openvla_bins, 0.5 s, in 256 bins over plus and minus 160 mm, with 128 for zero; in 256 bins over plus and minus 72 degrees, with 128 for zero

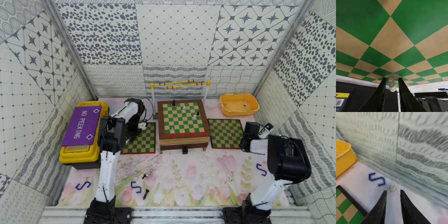R 528 148 937, 75 -1 66, 50 67 -55, 26. L -225 157 975, -28 79 55, 70 56 -44, 24. Camera 879, 1 -63 -78

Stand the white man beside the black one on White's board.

128 128 128 128 128 128 81 128 128 128 128 128 128 0
